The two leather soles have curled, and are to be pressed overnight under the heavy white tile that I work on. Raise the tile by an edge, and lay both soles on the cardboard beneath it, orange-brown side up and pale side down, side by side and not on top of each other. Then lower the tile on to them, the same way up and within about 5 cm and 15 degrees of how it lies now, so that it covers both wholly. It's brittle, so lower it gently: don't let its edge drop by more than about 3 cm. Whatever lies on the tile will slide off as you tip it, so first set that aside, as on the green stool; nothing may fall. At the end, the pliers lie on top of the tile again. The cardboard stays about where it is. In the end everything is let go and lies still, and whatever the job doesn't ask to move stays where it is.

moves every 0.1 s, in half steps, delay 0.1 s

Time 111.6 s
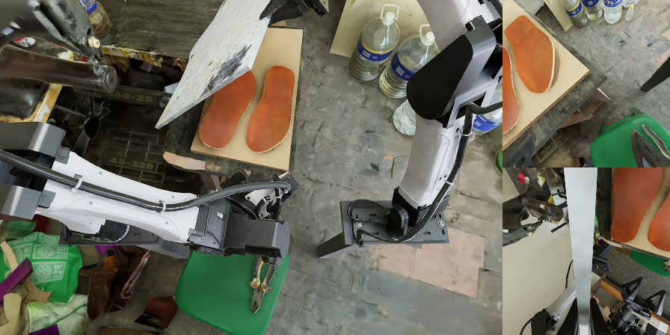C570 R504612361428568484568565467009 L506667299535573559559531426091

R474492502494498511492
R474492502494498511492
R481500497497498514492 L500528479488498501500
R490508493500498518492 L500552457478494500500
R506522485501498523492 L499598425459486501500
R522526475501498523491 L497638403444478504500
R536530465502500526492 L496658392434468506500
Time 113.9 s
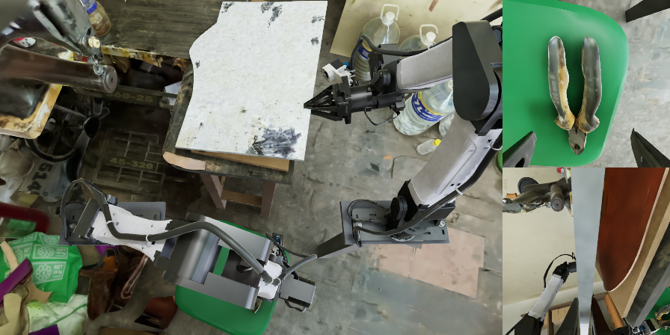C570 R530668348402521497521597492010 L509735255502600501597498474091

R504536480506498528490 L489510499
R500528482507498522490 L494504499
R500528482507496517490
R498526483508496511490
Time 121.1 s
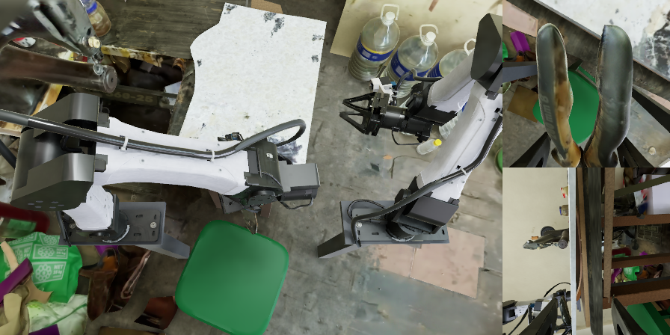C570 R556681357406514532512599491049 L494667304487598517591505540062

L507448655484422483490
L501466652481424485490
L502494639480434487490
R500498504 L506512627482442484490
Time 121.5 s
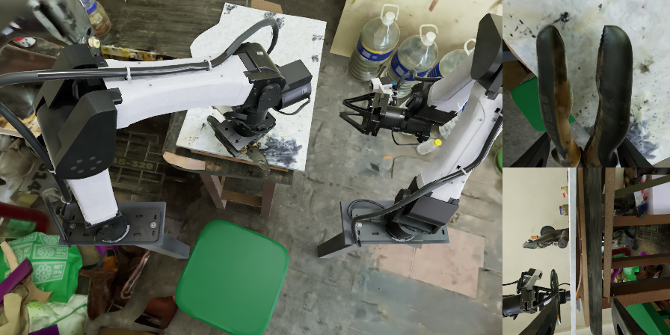C570 R556681357406514532512599492049 L494663332487599503566506575062

R500498504 L507532576487462486490
L506540535492480489490
L511530508497492489490
L505524496495496493490
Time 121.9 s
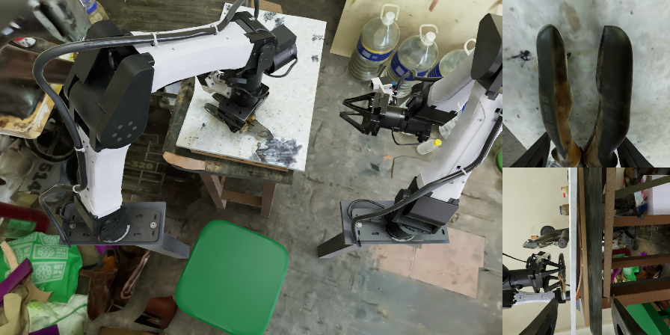C570 R556680357406514532512599492049 L495671343492600498554506584062

L495514493495496497490
L497504494
L497496496
L496494495
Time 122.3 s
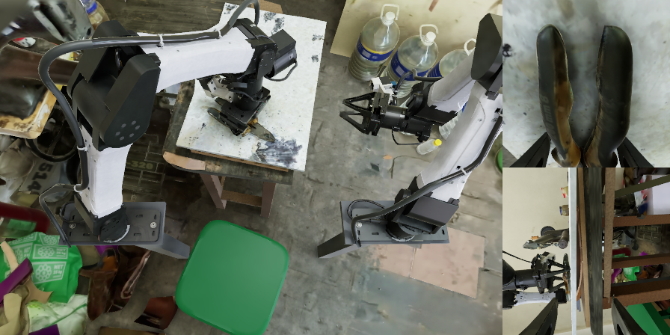C570 R556680358406514532512599491049 L494673342492600496553508584062

L496494495
L496494495
L497496496
L497496496
L497496496
L499496497
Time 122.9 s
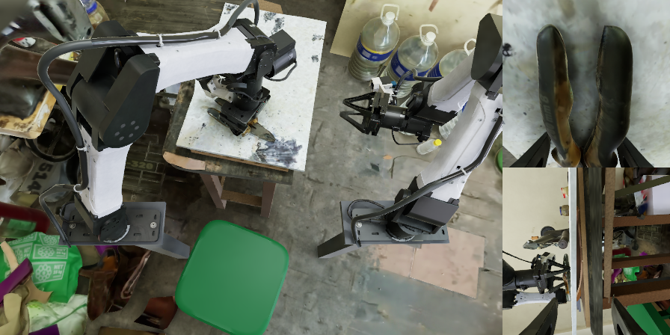C570 R556680358406514532512599491049 L494673342492600496553507585062

L499496497
L499496497
L501496498
L500496500
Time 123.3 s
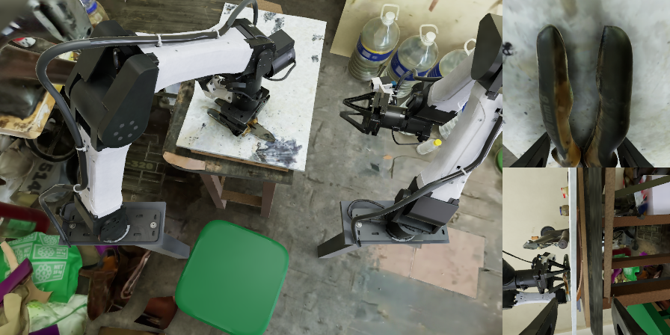C570 R556680358406514532512599491049 L494673342493600496552507585062

L500496500
L500496500
L500496500
L500496500
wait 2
L499496502
L501496503
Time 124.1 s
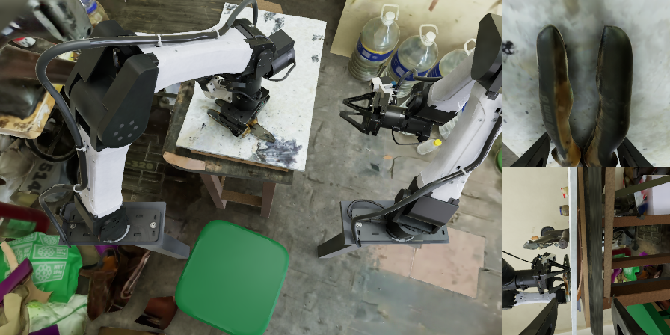C570 R556680358406514532512599491049 L494673341493600495552508585062

L501496503
L501496503
L502496505
L502498505
L502498505503500499531
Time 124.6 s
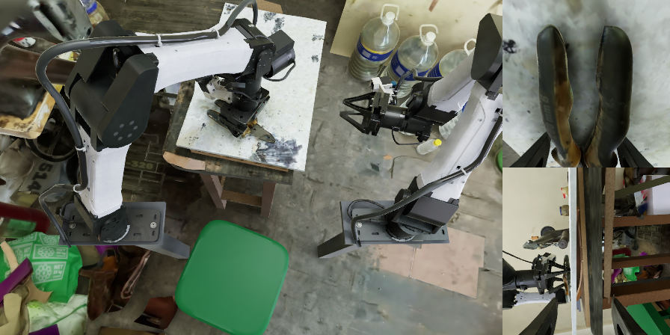C570 R556680358406514532512599491049 L494673341493600494552509585062

L502498505503500499531
L501498503503500499525
L501504503
L499508502
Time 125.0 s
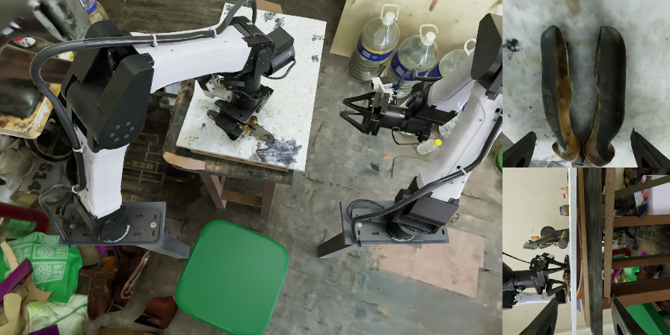C570 R556680358406514532512599491049 L494672341495600495552507585091

L499508502
L499508502
L499508502
L501494503501500498500
L504480505505500496500
L508452506510500489500
L512424511516500482500
L506388492514500482500
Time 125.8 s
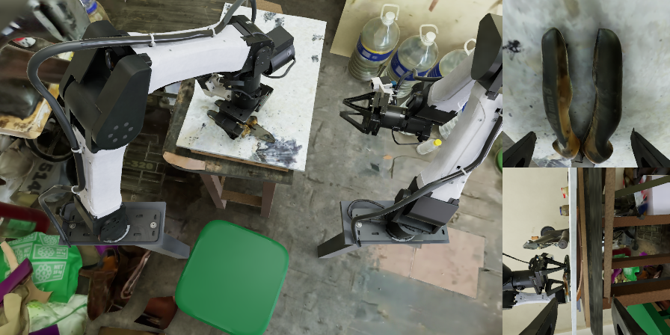C570 R556680358406514532512599491049 L495668342497600499552503585091

L499368472508500489500
L501380451506500492500
L515398438507500490500
L513436453505500494500
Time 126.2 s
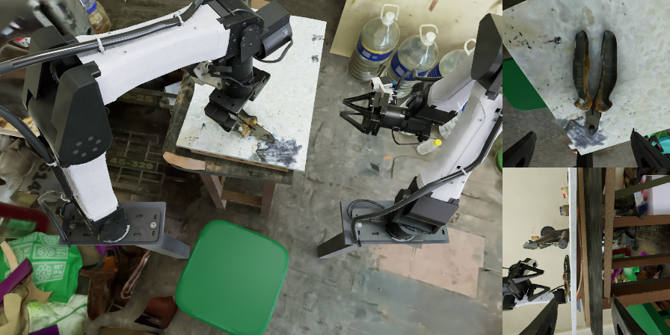C570 R556680358406514532512599491049 L493650335500600501554499584091

L513464480503496495500
L508482497502496496500
L505488498
L507488499
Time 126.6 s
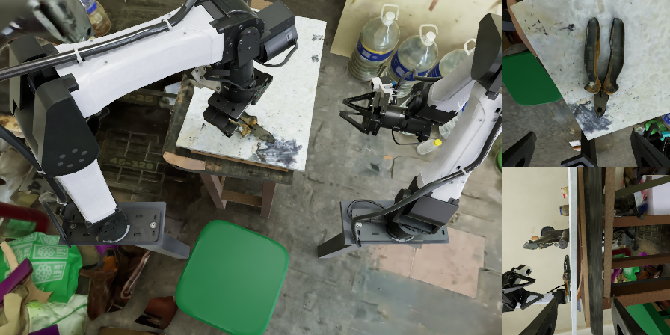C570 R556680358406514532512599491049 L494647332501600502553498585091

L507488499
L505490498
L504494497
L501496498
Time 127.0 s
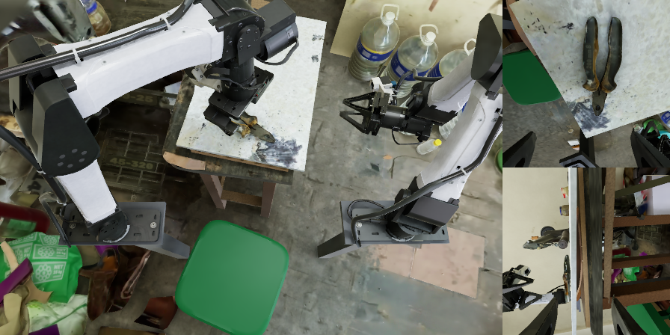C570 R556680358406514532512599492049 L494646332502600503552497585091

hold
hold
hold
hold
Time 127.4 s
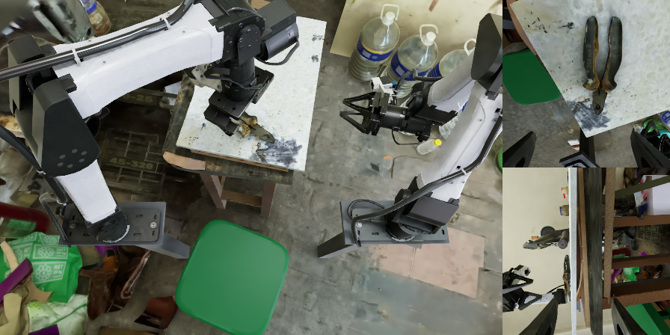C570 R556680358406514532512599492049 L494645332502600503552497585091

hold
hold
hold
hold
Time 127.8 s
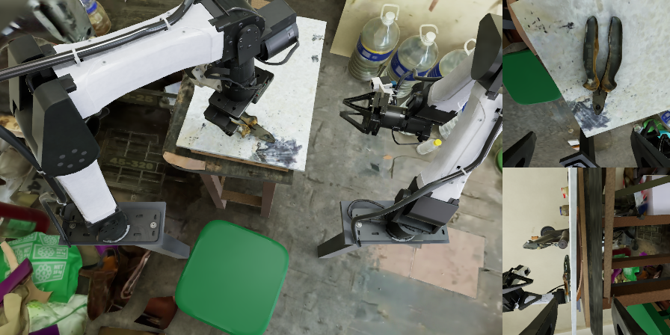C570 R556680358406514532512599492049 L494645332502600503552497585091

hold
hold
hold
hold
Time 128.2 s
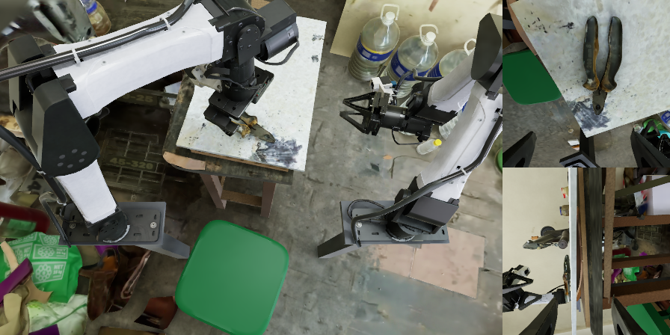C570 R556680358406514532512599492049 L494645332502600503552497585091

done
